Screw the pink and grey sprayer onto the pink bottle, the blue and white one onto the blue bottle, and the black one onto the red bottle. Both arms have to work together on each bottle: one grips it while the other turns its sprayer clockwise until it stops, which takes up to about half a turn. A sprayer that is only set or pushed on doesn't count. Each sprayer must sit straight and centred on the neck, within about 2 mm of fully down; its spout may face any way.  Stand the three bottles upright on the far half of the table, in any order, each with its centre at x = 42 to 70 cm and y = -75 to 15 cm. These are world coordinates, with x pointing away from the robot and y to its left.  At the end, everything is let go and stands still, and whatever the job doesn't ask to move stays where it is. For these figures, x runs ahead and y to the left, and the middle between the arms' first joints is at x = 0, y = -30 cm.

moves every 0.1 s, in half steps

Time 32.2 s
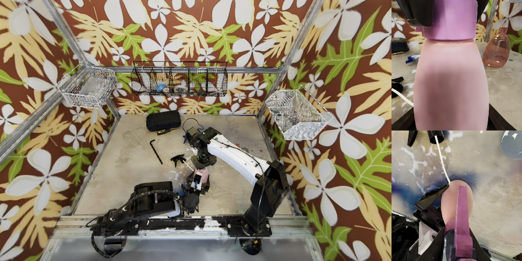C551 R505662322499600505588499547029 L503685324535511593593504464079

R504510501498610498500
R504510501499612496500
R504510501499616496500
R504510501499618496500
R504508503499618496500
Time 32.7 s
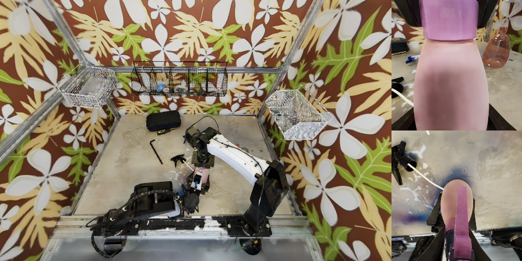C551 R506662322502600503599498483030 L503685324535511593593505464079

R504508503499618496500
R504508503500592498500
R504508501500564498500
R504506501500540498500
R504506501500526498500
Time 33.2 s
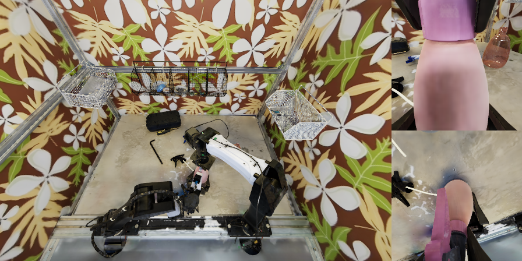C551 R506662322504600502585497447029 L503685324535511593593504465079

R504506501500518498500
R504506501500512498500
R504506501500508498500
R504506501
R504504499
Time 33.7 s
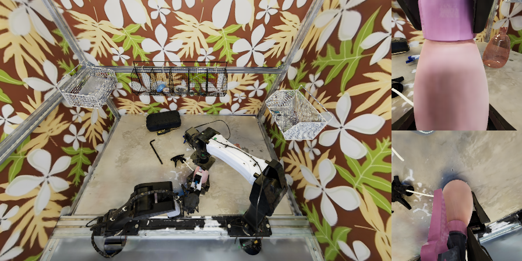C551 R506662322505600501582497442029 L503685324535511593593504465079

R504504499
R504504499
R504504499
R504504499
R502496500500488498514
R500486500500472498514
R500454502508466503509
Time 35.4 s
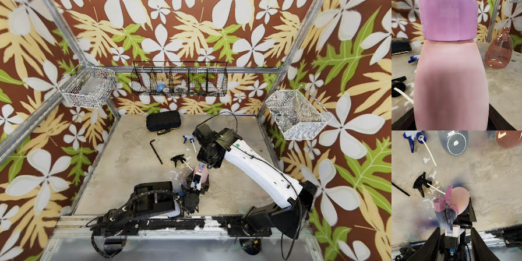C551 R512646322495596527594514469042 L502685324533511594594504466079

R527454537564462504500
R523450544566462504500 L498472502
R521448546566462504500 L491442505
R519446546568460505500 L474424514
R517444545570460503500 L461412526501500494490
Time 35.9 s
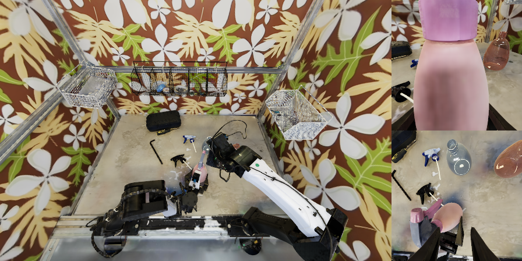C551 R520647325488585551597520488042 L500678324535512593593505464079

R512442542566462502500 L442436537501502496490
R506438541562466502500 L431462542
R502438539558468503500 L431478540502506500490
R503440535556468503500 L435476540503508496490
R501440531556468503500 L437466539505510491490
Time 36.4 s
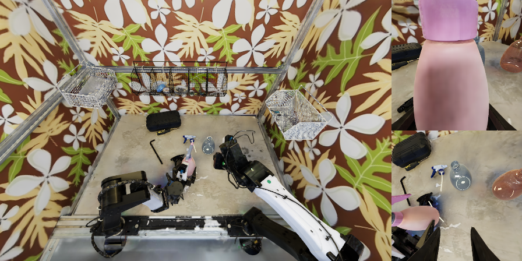C551 R526648329482571568598521504042 L483675332534517592593509464079

R498436528556468503500 L439456541506510487490
R490434525548470503500 L463454529508508485490
R490434523548470501500 L463454529508510485490
R492434523550470502500 L457456530510510487490
R497440520553470500500 L440456537510510487490
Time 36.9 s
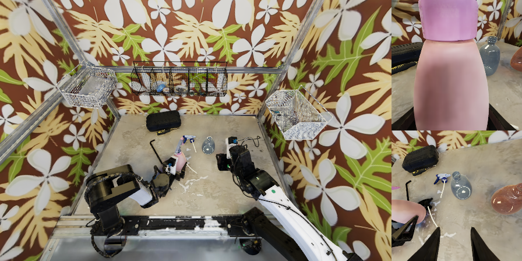C551 R529648331476560576597521514042 L470674339537519591592507461079

R493436517548472501500 L457454532510508487490
R489432519551470500500 L463452529512510488490
R491430519553468500500 L459454530512512488490
R497434520557468499500 L442458537512512490490
R492430515551472498500 L457458532512510490490
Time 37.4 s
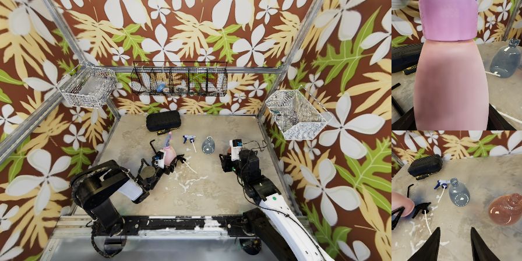C551 R534650333470549582595520523042 L455673347537519591592505461079

R488426514555470498500 L463458527514512490490
R488424514557468497500 L461462528514516490490
R496430514561468497500 L444468536513514492490
R492426511556472494500 L459466528515510492490
R488422510558470493500 L468472523515514494490
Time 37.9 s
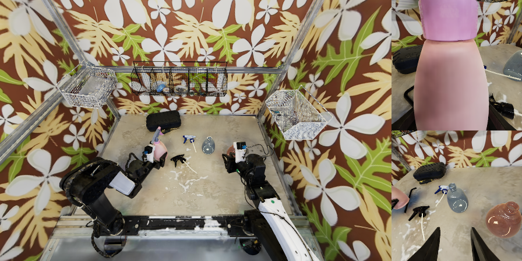C551 R537651335464537586593518532042 L443672353540518590591501459079

R488418510562468493500 L463482527513516496490
R495424509564468492500 L442492537513514496490
R493428507556472491500 L457486532513512496490
R487422504558470489500 L466480533517516497490
R491422505562470489500 L464472537521516497490
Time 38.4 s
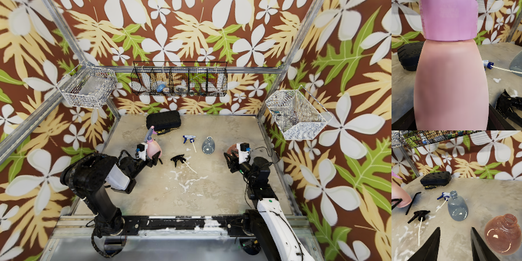C551 R539651337456522587590515541042 L432676358544519588589498455079

R495428505565470488500 L444480546518514499490
R493428503559474487500 L458480536516510500490
R482420497553478484500 L460482534516514500490
R479416493549482483500 L456490536516514500490
R481422493543484482500 L438500545514514502490
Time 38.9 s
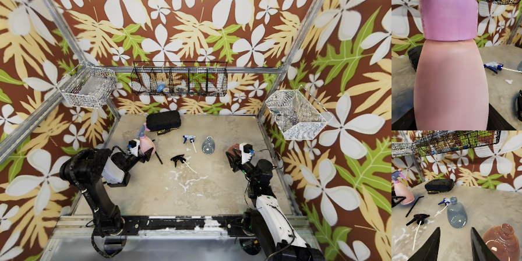C551 R541650338451511586587511548042 L419677365547516587588497453079

R485436494537488484500 L452496535512510502490
R487444494533488485500 L457492532514512502490
R490450496528492486500 L459500530510514504490
R492464497520494491500 L452508533508512503490
R498476500511498494500 L455506529508508503490
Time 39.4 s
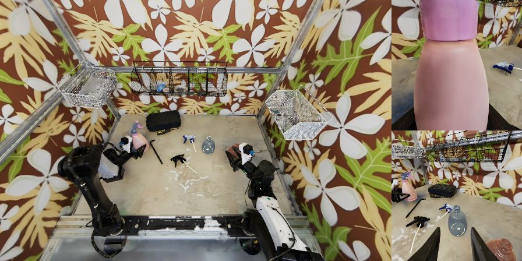C551 R539644337447502585585499553042 L408678372550513586586498450079

R500486502507500497500 L468510521508508503490
R499492504 L479514517506508503490
R501498504 L479514517506506503490
L479510517508504503490
R502502502 L483504516508504503490
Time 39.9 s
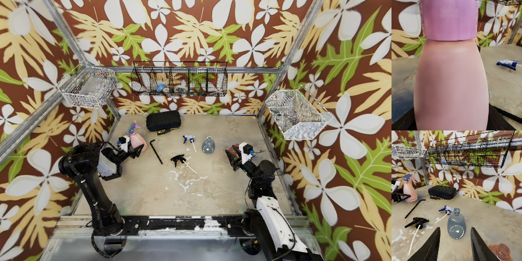C551 R539642337446500584584496554042 L404682374553513584585497447079

R502504502 L488506512508502503490
R502504502 L488506512507502505490
R502504502 L488510512507500505490
L486510512509500505490
L488506512510500504490
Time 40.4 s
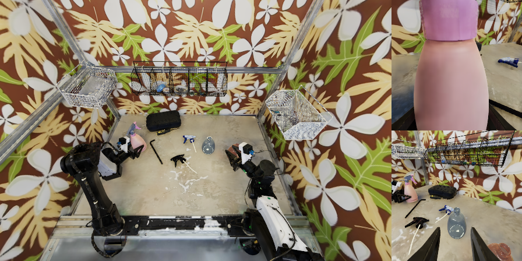C551 R539642337446501584584497554042 L403685374554514583584497446079

L490500511512500504490
L490500511508500503490
L491498509508498503490
L491498509506498503490
L491498509506498503490
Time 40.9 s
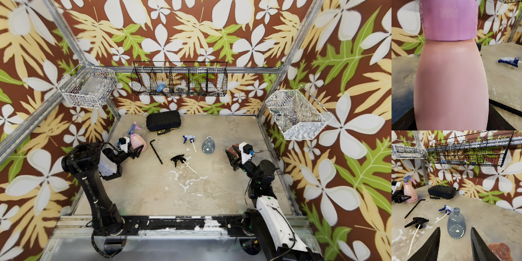C551 R539642337446501584584497554042 L402685375554513583584498446079

L491498507506498503490
L493498505
L497498504
hold
hold
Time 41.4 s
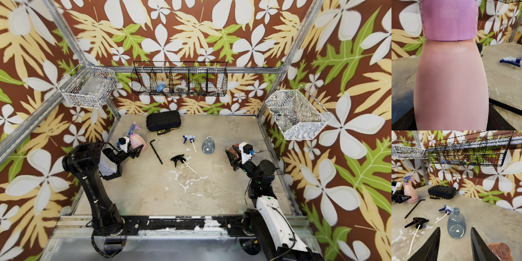C551 R539642337447501584584497553042 L402685376554512584584500446079

hold
L498496502500500500515
L500496502500500500515
L494476497500500500511
L489458492
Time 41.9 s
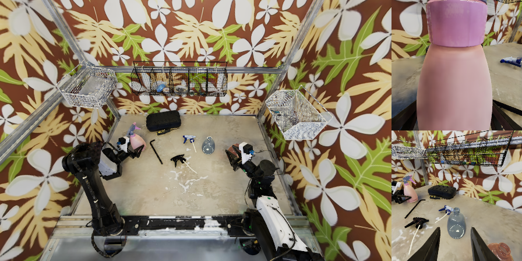C551 R539642337447501584584497553042 L401684376553512584584500447093

L481442481
L479432468
L474444445
L472458431494506497500
L485478441492506497500
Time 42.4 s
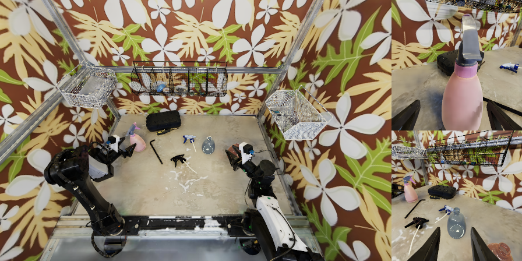C551 R539642337447501584584497553042 L393672369550510586586503450093

L497480441492508497500
L506480436494510497500
L536484439481504495500
L557490448471496493500
L586502467463492492500
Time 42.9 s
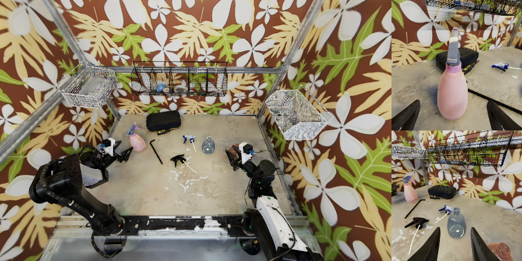C551 R539642337447501584584497553042 L396666360550514586587500450093

L596522481457488491500
L585540487451482490500
L575546487449478490500
L571544487449474492500
L569544486451474492500
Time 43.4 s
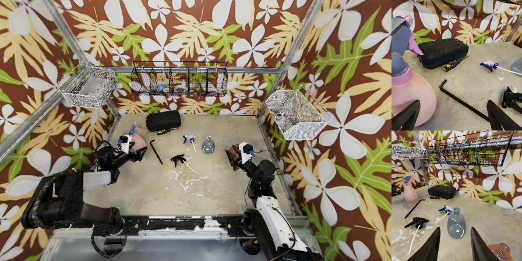C551 R539642337447501584584497553042 L417668359547531583588489454093

L569542484451472492500
L565538488453470493500
L562526493456470495500
L561518501458470495500
L562516504458470495500
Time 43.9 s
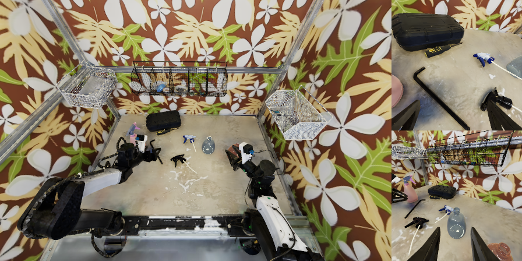C551 R539642337447501584584497553042 L434673358540550577592478467093

L559516501460470496500
L558528507458470497500
L557538513454470499500
L552536516456472499500
L553530520456474499500
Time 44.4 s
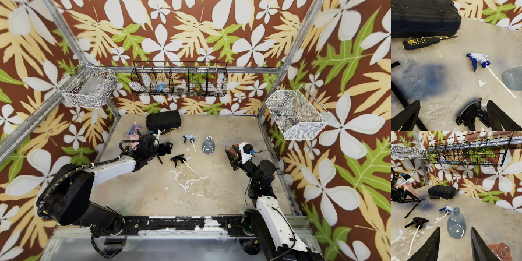C551 R539642337447501584584497553042 L450674363533564569594471482093

L553528520456474499500
L555530523458476499500
L556532519456476499500
L556534515453478501500
L554532515455478501500
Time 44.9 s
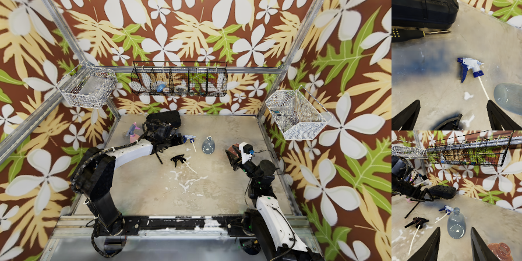C551 R539642337447501584584497553042 L465676373529577558594466499093

L557532511455478503500
L554534506453478503500
L550534504453480505500
L528532488461484506500
L521532479463488506500
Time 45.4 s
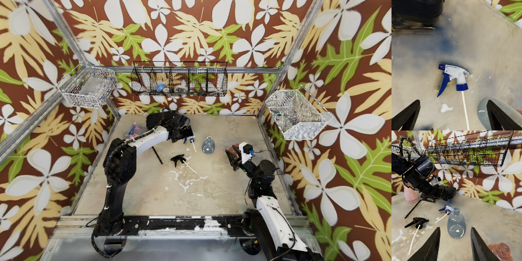C551 R539642337447501584584497553042 L478678381525585546593465515093

L518530473465490505500
L525524482469490503500
L521524479471492504500
L516522474473494504500
L512522474475494504500
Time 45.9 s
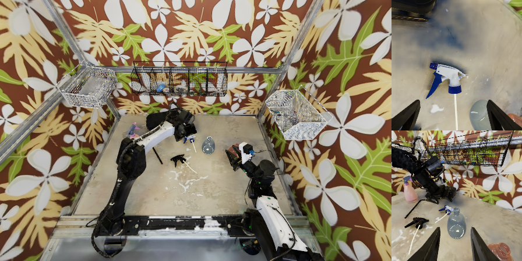C551 R539642337447501584584497553042 L483679384524589538592466522093

L510520473477494505500
L512520476477496505500
L512520476479496505500
L510522473479496505500
L503522468481496505500
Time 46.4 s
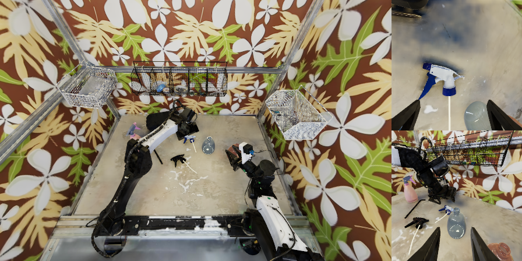C551 R539642337447501584584497553042 L486680385523591534591467526093

L499520467483498505500
L497516467485498506500
L498514471487498504500
L500512474489498504500
L502512476489500504500
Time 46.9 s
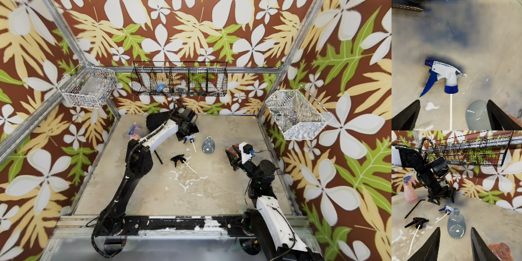C551 R539642337447501584584497553042 L485681384522592531591469528093

L501512478491500505500
L500508486493500503500
L497506491
L496504497
hold
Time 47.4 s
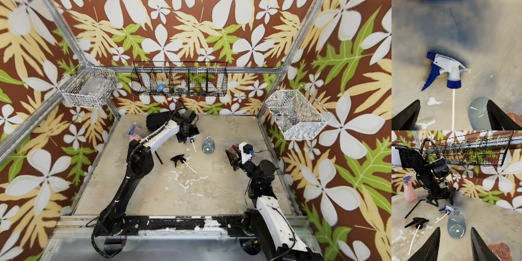C551 R539642337447501584584497553042 L486682381520594528592472529093

hold
hold
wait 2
L505520509500502500460
L508538515500502500460
L510542516500504498470
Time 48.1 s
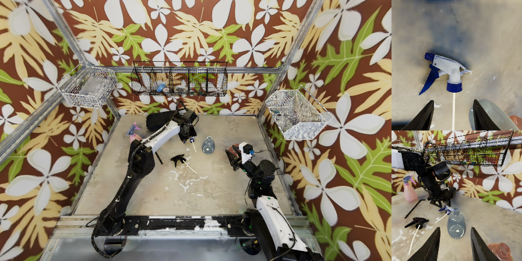C551 R539642337447501584584497553042 L486686381520594527592473529052

L510538516500504498491
L512522516503504496495
L511518518505504497500
L509514518505506497500
L507506517505504497500
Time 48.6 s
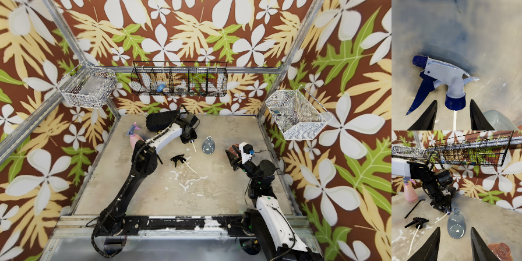C551 R539642337447501584584497553042 L488693382520595525592473529045

L507502517505504497500
L505502517505504497500
L503506517
L503510517
L502506514
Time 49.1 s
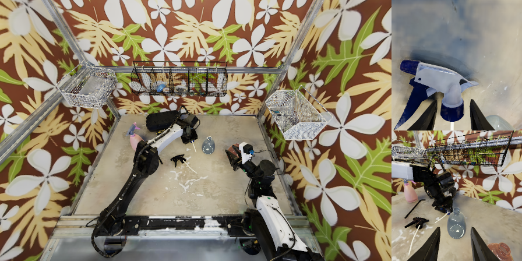C551 R539642337447501584584497553042 L489695383521595524592472528045

L500500514
L498492512
L498492512
L498492512
L498494512
L498494510
L499496508
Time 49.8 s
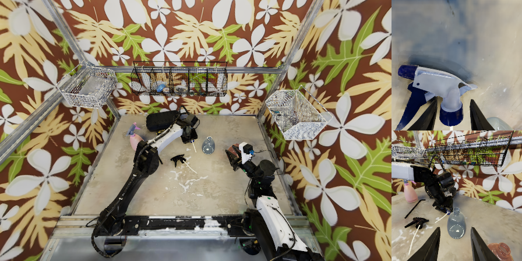C551 R539642337447501584584497553042 L489695385522594526592471527045

L499496504
hold
hold
hold
L498502498500500500460
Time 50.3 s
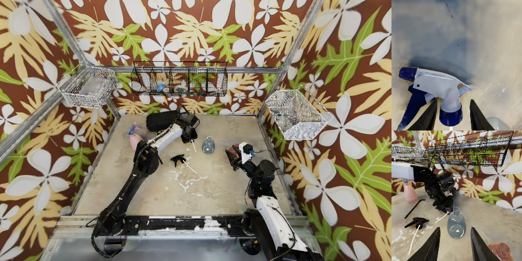C551 R539642337447501584584497553042 L489695385523594526592471526037

L494502497500500500460
L494502497500500502472
L493502495500498502472
L493476493502498500472
L495450493507498497490
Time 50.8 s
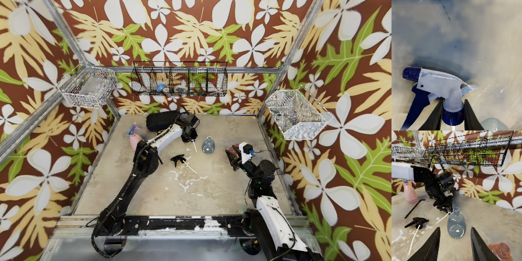C551 R539642337447501584584497553042 L489695386524593527592469525029

L504422488519502497490
L514396486531506497490
L519392495533506497490
L538374502546508493490
L544374501550510494490
